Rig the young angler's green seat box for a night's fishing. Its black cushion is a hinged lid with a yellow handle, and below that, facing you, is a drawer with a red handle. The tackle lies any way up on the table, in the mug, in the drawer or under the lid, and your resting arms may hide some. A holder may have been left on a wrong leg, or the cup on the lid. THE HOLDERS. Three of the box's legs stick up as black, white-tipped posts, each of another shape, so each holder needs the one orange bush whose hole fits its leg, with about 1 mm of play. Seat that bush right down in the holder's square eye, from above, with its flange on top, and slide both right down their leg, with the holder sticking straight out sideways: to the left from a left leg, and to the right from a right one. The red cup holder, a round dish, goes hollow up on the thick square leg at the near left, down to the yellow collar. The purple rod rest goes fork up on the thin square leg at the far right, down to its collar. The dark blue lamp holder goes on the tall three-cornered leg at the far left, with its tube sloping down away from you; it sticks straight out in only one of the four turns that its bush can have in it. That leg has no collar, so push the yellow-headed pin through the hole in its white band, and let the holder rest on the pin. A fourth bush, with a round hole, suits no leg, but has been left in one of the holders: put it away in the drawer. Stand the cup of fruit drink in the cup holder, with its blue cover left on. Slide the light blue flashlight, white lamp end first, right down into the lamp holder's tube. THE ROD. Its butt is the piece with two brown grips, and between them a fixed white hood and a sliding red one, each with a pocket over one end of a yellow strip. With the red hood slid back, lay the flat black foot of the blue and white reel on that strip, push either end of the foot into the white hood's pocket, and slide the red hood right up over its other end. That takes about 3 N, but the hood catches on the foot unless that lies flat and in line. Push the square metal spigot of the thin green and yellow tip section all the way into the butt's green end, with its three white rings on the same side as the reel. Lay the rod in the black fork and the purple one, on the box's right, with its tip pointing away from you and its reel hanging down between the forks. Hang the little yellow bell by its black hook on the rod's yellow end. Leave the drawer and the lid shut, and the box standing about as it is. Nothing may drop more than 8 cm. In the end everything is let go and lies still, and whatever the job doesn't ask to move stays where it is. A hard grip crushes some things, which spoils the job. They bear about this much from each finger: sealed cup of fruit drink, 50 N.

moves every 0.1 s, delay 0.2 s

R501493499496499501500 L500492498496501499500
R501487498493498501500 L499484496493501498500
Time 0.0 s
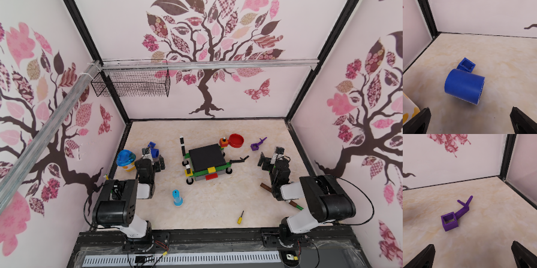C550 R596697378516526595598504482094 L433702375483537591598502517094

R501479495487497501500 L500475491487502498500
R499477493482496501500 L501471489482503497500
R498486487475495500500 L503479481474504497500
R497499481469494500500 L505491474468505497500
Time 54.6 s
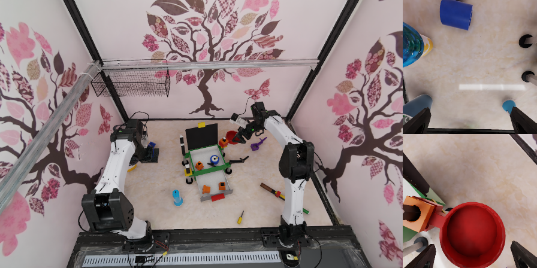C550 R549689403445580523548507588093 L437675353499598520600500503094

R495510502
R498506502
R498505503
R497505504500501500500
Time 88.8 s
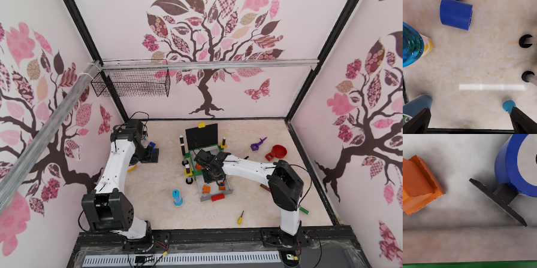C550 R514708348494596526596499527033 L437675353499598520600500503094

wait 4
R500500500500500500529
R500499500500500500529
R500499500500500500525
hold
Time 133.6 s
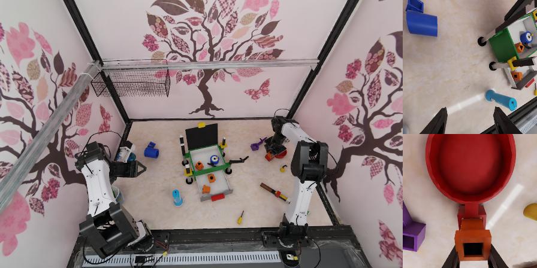C550 R601711384502600500552499414033 L434672341546579541589460478054

R501494502
R501494502
R501494502
R501494502
R501494502
R501494503
R501495503
R501496503
R501498502
R501498501
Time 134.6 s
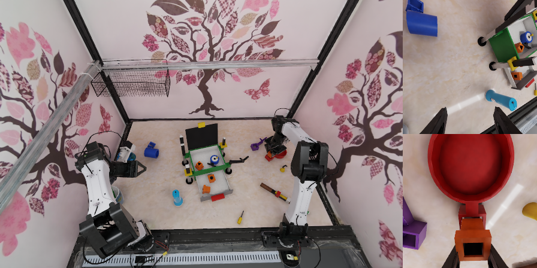C550 R601710384502600501552500414033 L434672341546579541589460478054

R501499501
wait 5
R500503501
R499507502501499501490
R501504502
R503501501502499500490
R500498499502500500490
R498497498503501500490
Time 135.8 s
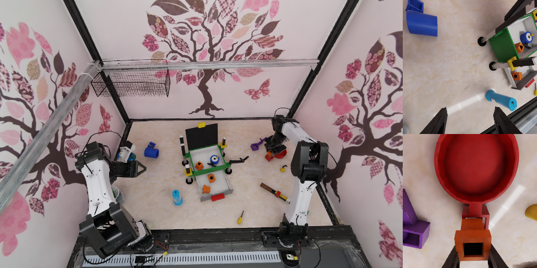C550 R601710385501600502553501415033 L434672341546579541589460478054

R497499500501502500490
R497502503
R500504504499502500490
R503504503498502500490
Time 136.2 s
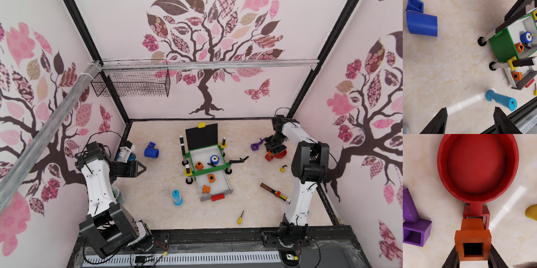C550 R601709386501600504553503415033 L434672341546579541589460478054

R508506500497502500490
R512510497496502500490
R511511494497502500490
R510509492
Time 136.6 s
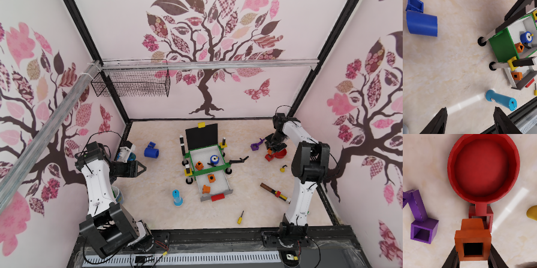C550 R601707387502600506553505415033 L434672341546579541589460478054

R503510492
R497510492498500500490
R495509497
R494508500
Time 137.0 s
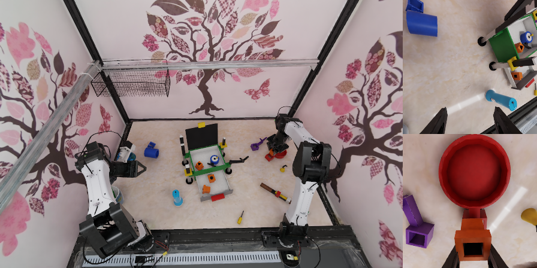C550 R604708386502600505551503414033 L434672341546579541589460478054

R494507504499501500490
R494507503
R495506502
R496509498497500500490
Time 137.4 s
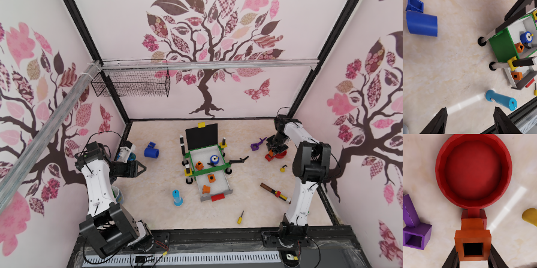C550 R603709386502600505552503415033 L434672341546579541589460478054

R496511495496500500490
R495512492495500500490
R495512492494500500490
R495512492495500500490
R496512492495500500490
R497512493495500500490
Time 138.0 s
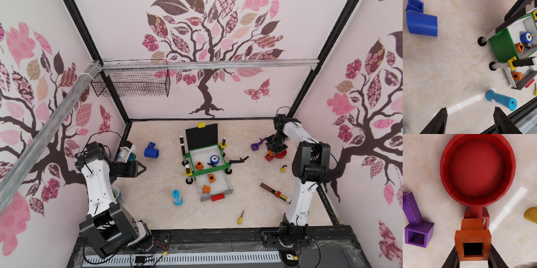C550 R602708386502600505552504415033 L434672341546579541589460478054

R497512493495500500490
R497512493495501500490
R497512494495501500490
R498511494496501500490
R500508495497501500490
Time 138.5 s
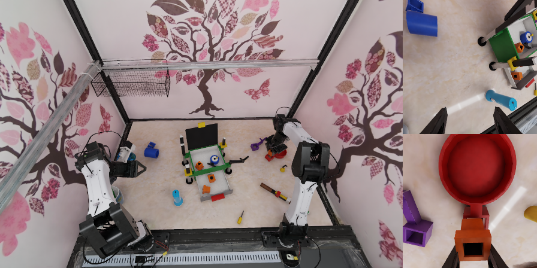C550 R602709386501600504553503415033 L434672341546579541589460478054

R501504497
R501504497
R501504499500500500490
R501504501502500501490
